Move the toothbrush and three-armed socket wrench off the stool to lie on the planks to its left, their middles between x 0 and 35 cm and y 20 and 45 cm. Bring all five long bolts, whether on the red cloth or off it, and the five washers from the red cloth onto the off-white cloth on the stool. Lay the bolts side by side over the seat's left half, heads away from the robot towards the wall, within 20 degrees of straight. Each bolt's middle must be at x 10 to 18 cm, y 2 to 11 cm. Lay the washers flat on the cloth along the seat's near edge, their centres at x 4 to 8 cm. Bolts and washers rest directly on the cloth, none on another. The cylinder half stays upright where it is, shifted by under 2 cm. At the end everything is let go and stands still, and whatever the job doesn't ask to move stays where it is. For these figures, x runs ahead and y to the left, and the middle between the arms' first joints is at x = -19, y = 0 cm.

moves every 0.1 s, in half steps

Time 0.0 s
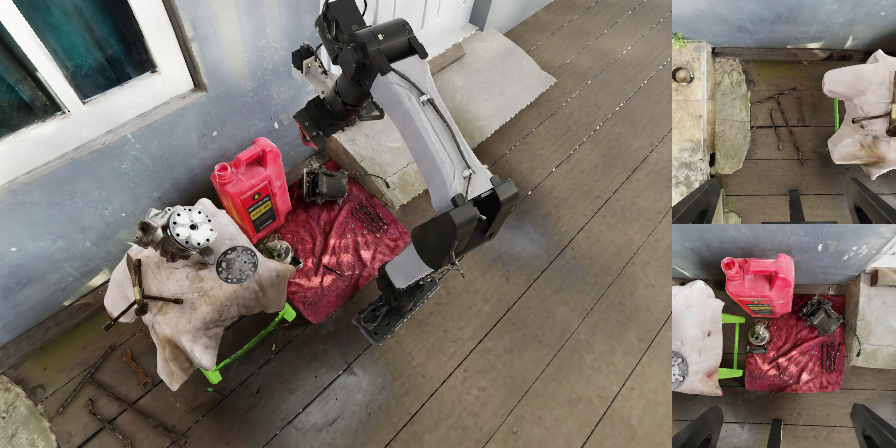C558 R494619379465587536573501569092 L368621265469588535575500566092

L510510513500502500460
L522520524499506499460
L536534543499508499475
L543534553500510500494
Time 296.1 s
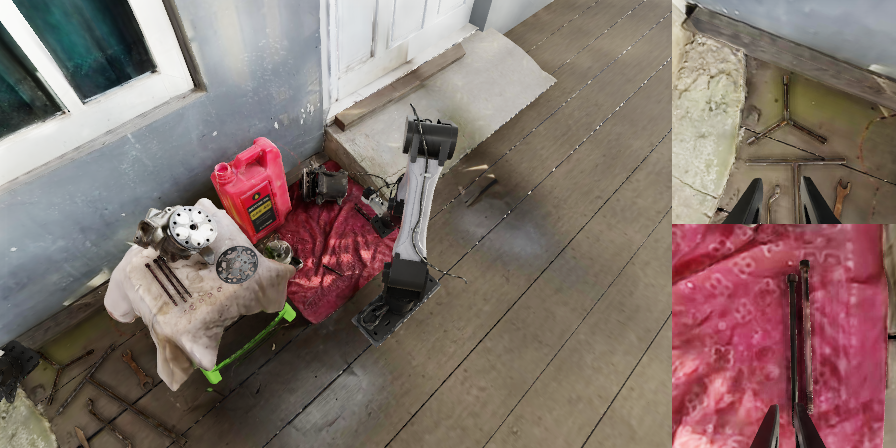C558 R531742399469589534576502565013 L328705287457588521547501588029

hold
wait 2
R499508499501502501510
R499514499501502501510
R499520496499502501505
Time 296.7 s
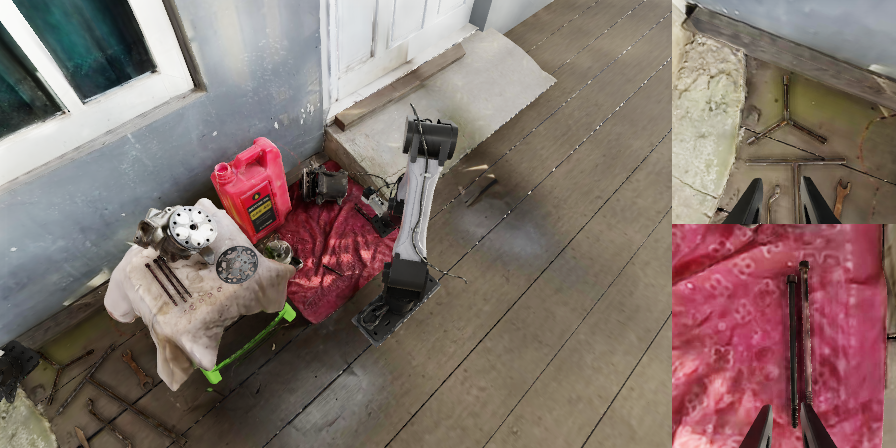C558 R531742399469589534576502565022 L328705287457588521547501588029

R499526496
R499526496
R496532493
R497534492
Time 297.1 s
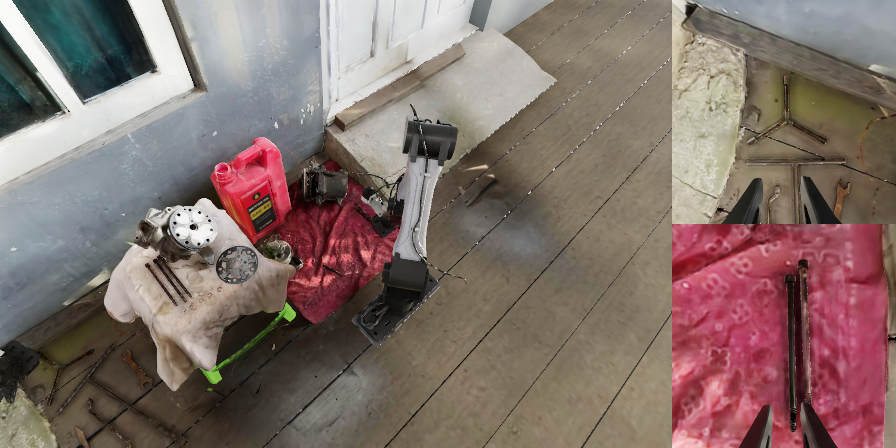C558 R531743400469589534576502565022 L328705287457588521547501588029

R497530492
R497524494
R497520494
R497520494
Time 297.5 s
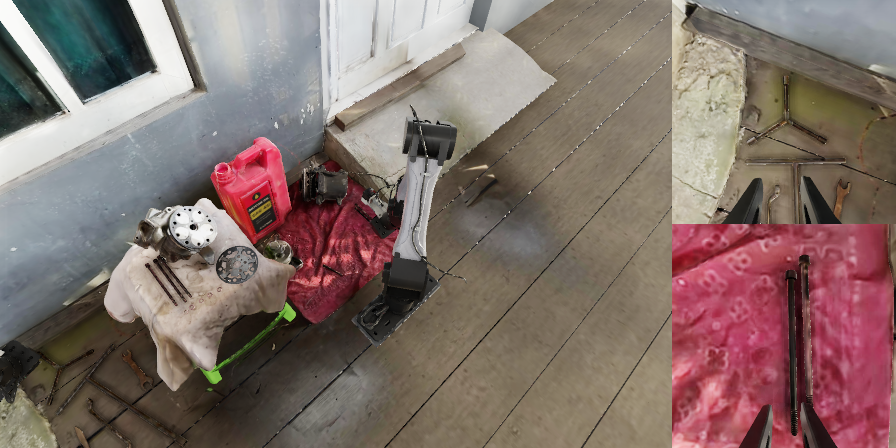C558 R531744400469589534576502565022 L328705287457588521547501588029

R497520494
R497520494
R497520494
R497520492
R497520492
R497520492
R497520492
R497520492
R497520492
R496518493
R497510497
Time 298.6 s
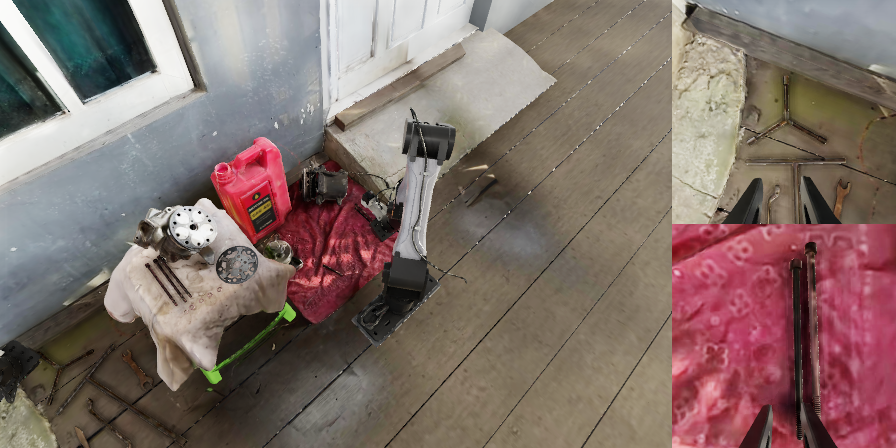C558 R531746399469589533576502565022 L328705287457588521547501588029

R500502503
hold
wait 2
R499502501
R497504500
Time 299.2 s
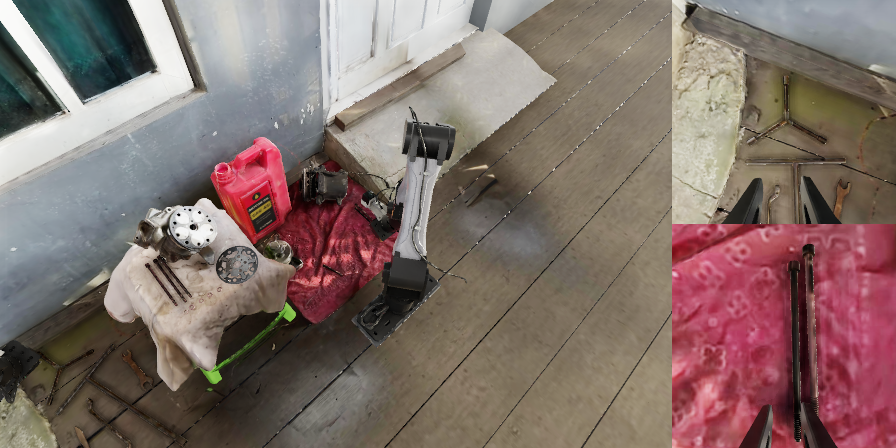C558 R531746399469589533576502565022 L328705287457588521547501588029

R499504499
R499504499
hold
hold
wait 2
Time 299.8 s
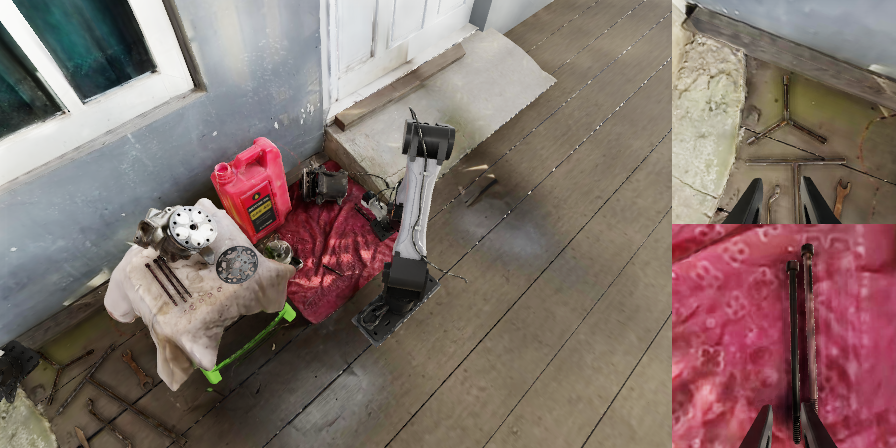C558 R531747399469589534576502564022 L328705287457588521547501588029

R500508497
R499512499
R499512499
R499508499
